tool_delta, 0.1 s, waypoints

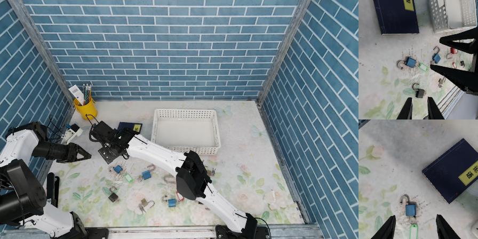R -276 730 436, -41 83 38, 69 1 72, 58. L -367 705 393, 65 73 23, 76 -61 -22, 21. Camera 868, 1 77 64, 100 -1 0

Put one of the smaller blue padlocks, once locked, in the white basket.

R452495539502484493499 L501499500501499501499
